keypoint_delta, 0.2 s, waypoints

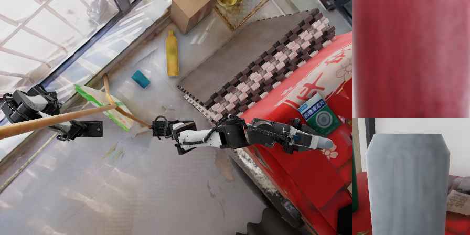R 432 780 -126, 96 -18 -21, -22 -1 -98, 31. L -613 1557 -51, -24 96 -14, -22 9 97, 93. Camera 852, 3 100 -7, 100 -3 0

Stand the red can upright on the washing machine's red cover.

R500500500493500470507500530 L501500499501502502503498493
